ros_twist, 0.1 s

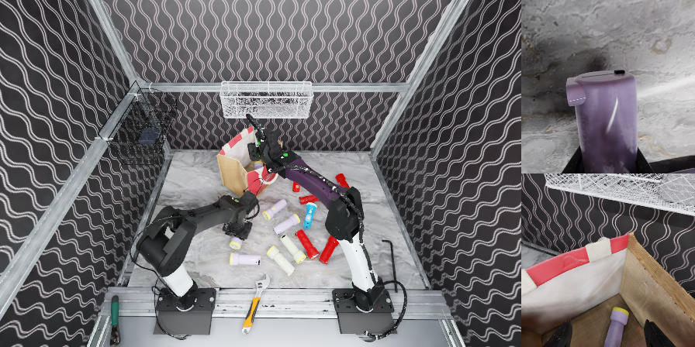R 535 68 263, 85 32 -42, 35 -94 1, 59. L 232 138 41, 6 0 -100, -32 -95 -2, 36. Camera -130 48 891, 63 0 -78, 1 -100 0

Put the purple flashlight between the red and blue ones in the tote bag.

right_twist: {linear: {x: -0.095, y: -0.060, z: 0.021}, angular: {x: 0.35, y: 0.37, z: -0.17}}
right_gripper: {position: 0.059}
left_twist: {linear: {x: 0.041, y: 0.049, z: 0.118}, angular: {x: -0.27, y: -0.05, z: 0.10}}
left_gripper: {position: 0.000}
